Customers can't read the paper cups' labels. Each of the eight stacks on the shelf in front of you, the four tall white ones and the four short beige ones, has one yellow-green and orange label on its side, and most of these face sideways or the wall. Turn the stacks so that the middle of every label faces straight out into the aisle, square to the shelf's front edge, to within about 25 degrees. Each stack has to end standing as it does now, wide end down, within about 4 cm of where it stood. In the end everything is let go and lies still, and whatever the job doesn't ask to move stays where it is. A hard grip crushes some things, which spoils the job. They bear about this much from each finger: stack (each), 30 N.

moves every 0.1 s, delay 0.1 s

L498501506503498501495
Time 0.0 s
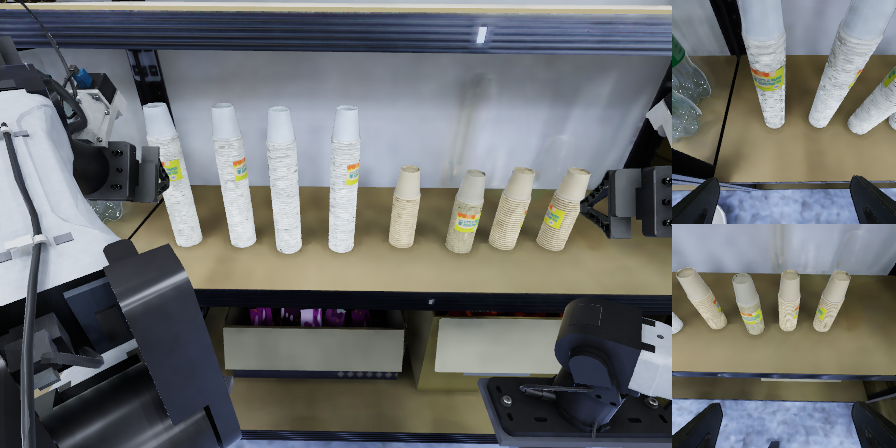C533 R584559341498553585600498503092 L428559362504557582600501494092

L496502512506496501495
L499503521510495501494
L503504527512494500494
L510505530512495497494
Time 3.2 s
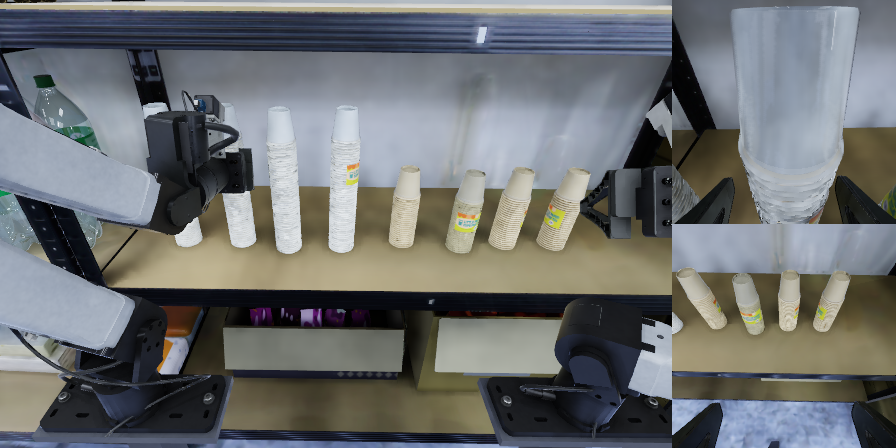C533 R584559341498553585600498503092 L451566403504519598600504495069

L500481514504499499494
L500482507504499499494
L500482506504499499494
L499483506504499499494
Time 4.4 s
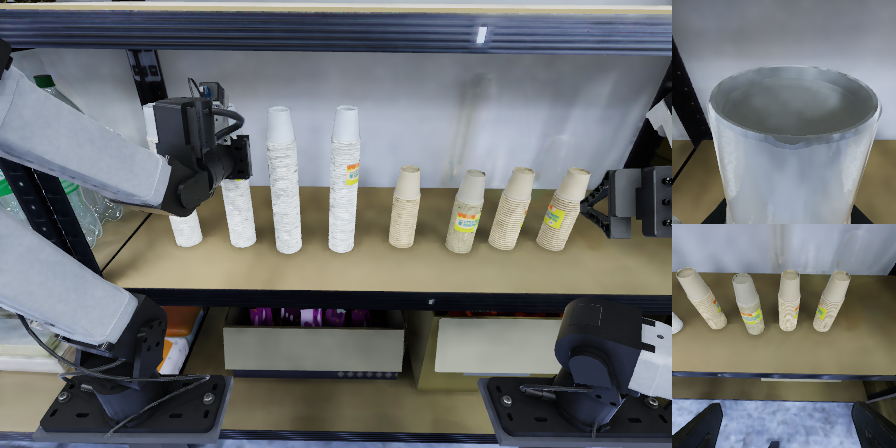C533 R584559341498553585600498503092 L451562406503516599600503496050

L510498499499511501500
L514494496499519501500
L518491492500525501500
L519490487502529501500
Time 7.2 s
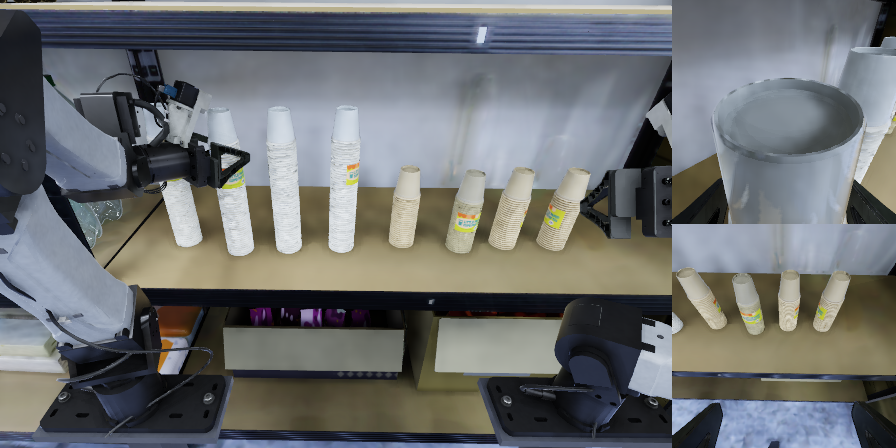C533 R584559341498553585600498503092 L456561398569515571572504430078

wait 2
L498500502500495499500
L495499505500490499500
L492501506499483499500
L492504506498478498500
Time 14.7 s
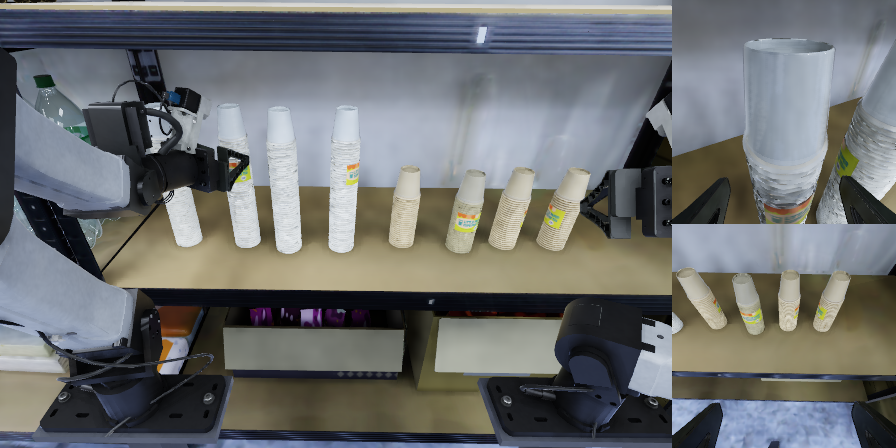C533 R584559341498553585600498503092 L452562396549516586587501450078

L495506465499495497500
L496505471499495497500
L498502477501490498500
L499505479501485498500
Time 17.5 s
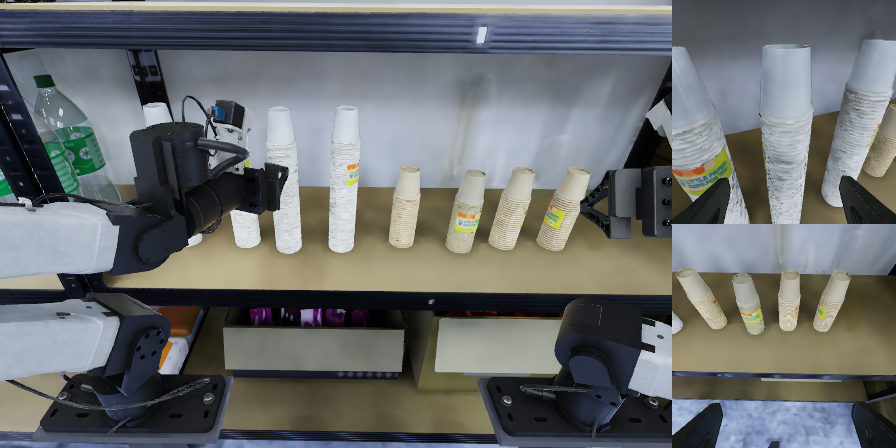C533 R584559341498553585600498503092 L470561383537511592593504463078

hold
hold
hold
hold
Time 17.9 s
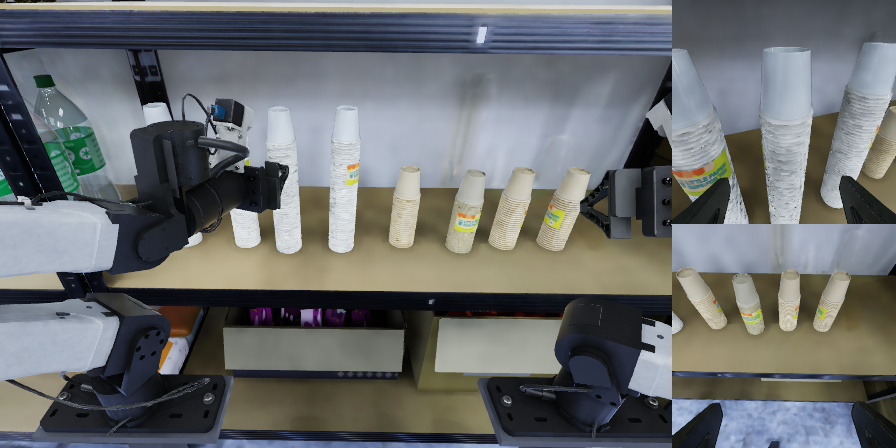C533 R584559341498553585600498503092 L471561383536511593593503463078

hold
L494505497498495502500
L487510495495489503500
L492492502500485498500
L498469511508483492500
L508471523507487493500
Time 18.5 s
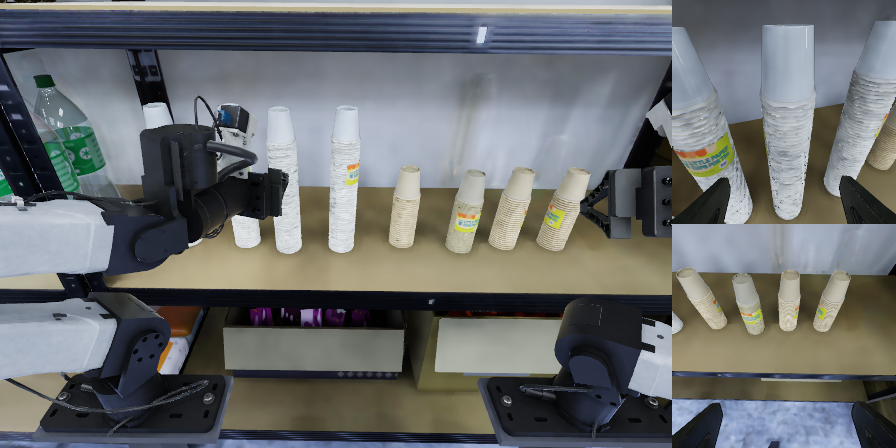C533 R584559341498553585600498503092 L472559383529510595596502470078

L513493529501492498500
L511506524498496501500
L509508525497498502495
L506504530498498501495
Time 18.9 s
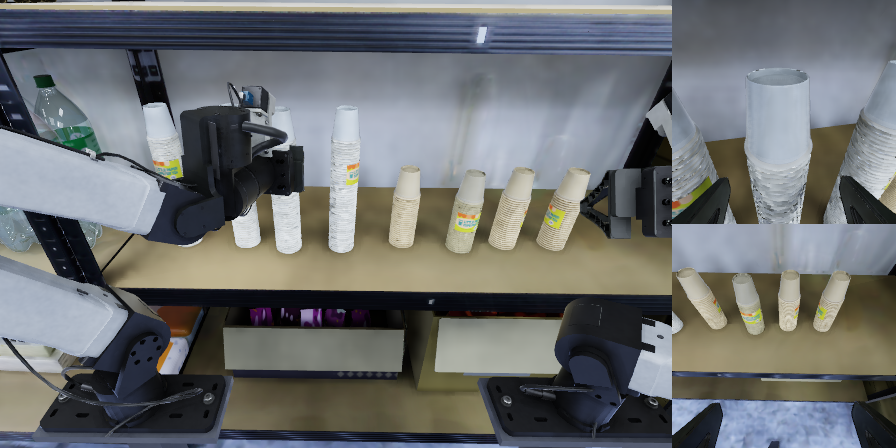C533 R584559341498553585600498503092 L476559392523512597597502476075

L503504532498498501494
L499508529497498502494
L499505517498500501494
L500501508500501500494
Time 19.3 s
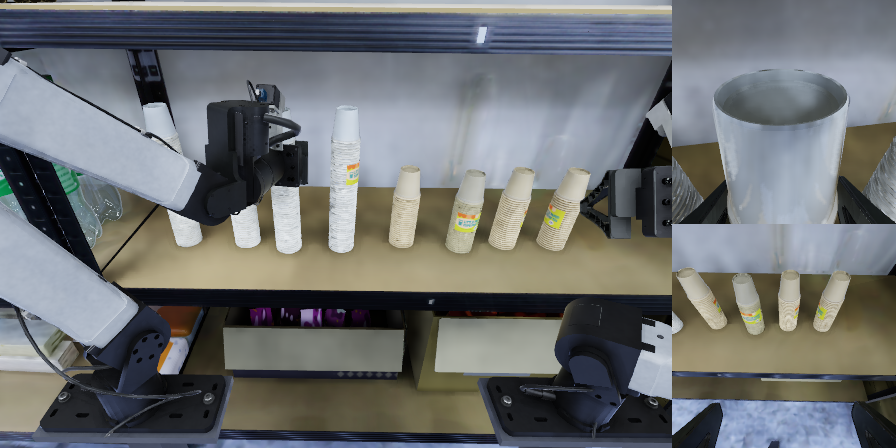C533 R584559341498553585600498503092 L476562401518516597598504481066

L500498502501502499494
L500499502501502499494
L500500501501501500494
L500500501500501500494
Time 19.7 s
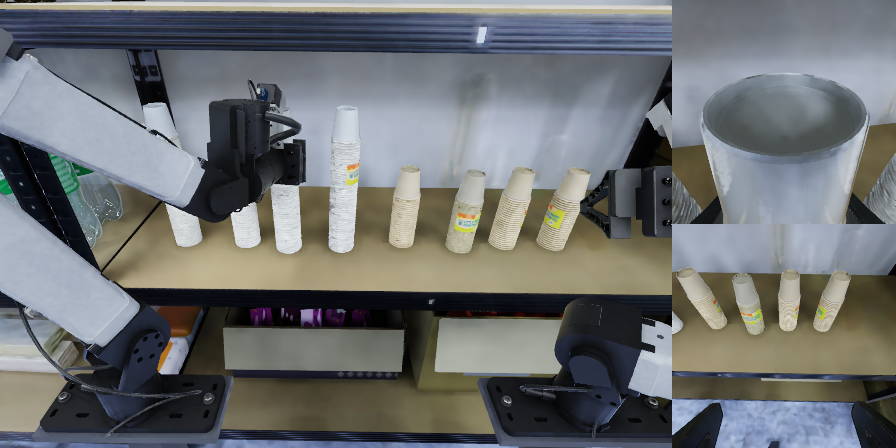C533 R584559341498553585600498503092 L477561402519515597598503480057

L499502501500501500494
L499502501500501500494
L500502500500501500494
L501502499499500501495
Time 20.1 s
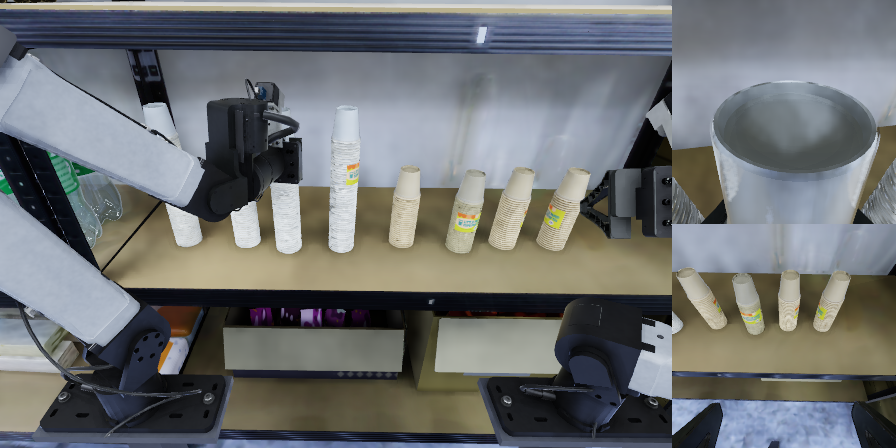C533 R584559341498553585600498503092 L476561402519514597598503480050

L501502499
L500502499
L495501500499495501507
L491501500498489501500
L488497498498482500500
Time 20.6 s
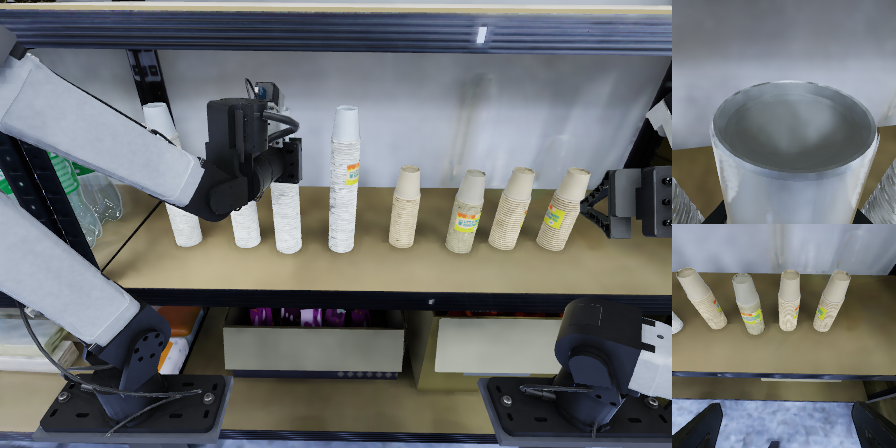C533 R584559341498553585600498503092 L476561402518515597598503481050

L485494496499476499500
L486493493501472499500
L487492490502470498500
L488493487502470498500
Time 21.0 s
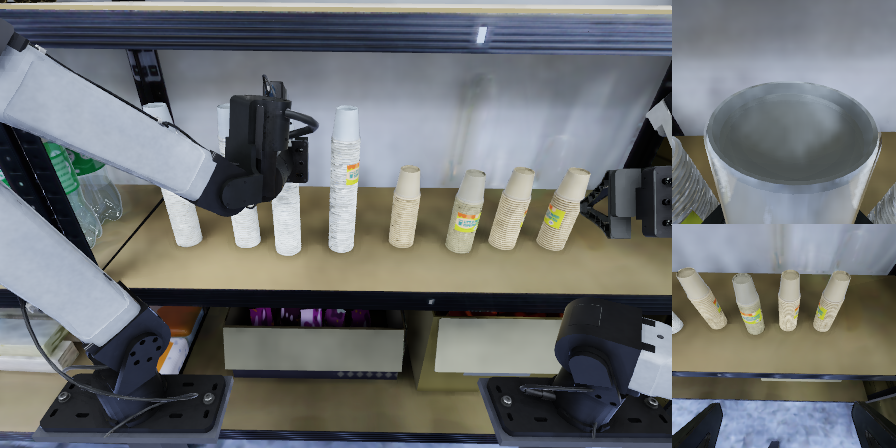C533 R584559341498553585600498503092 L476561400499518598600505500050

L487494484502469498500
L488495482502470498500
L489496481503471498500
L491495483505475497500
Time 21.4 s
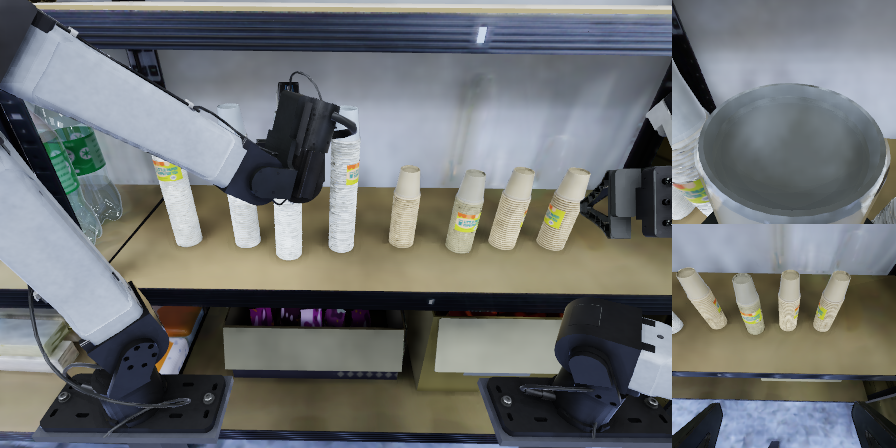C533 R584559341498553585600498503092 L476561395475521594597508524050

L492494486507479496500
L494494489508483496500
L495493491508485496500
L496492492508487496500
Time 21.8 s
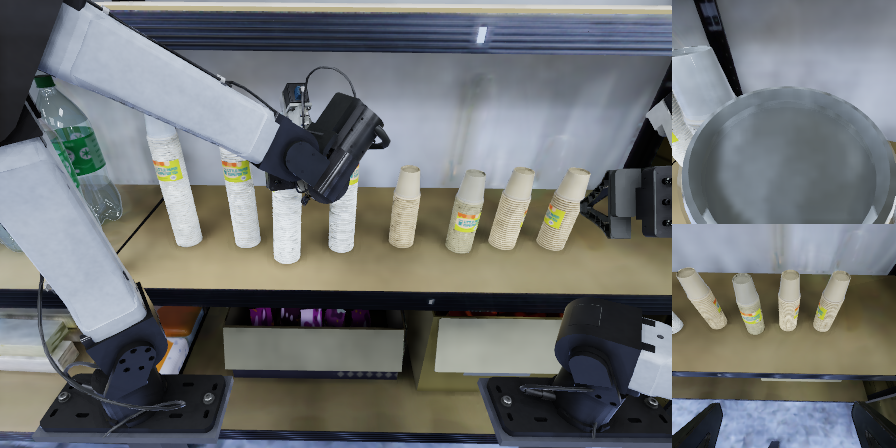C533 R584559341498553585600498503092 L476561392459521589591511540050

L498491494509489494500
L500491496511491493500
L501490497511492492500
L502490498511492492500
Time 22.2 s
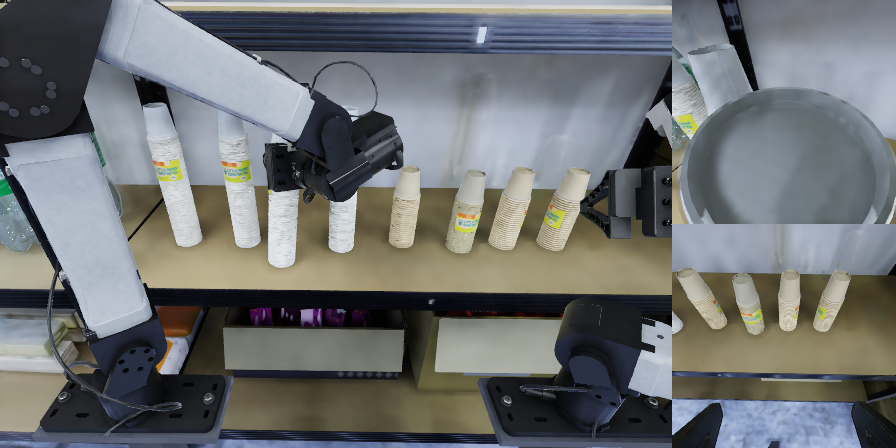C533 R584559341498553585600498503092 L474561390450521584587514548050

L503490499512493491500
L506491501514494489500
L508493502515495489500
L510496503513496491500
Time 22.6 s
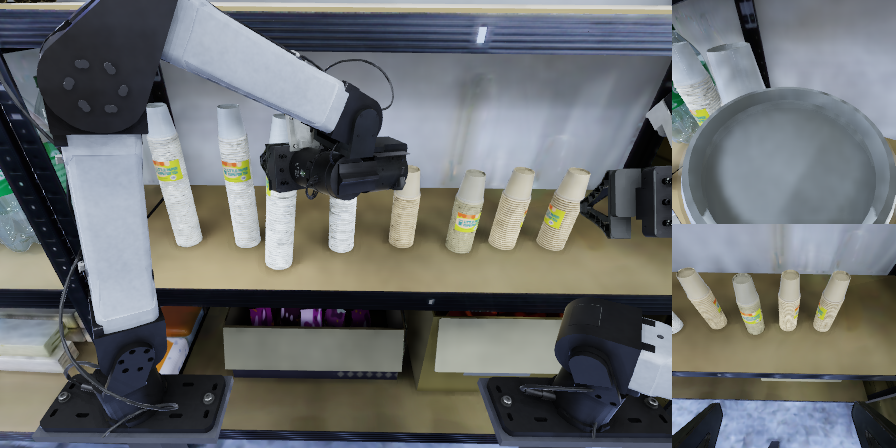C533 R584559341498553585600498503092 L473561389443521579582513556050

L511498504512497492500
L510498504512499492500
L510499504511500492500
L511500504510501492500
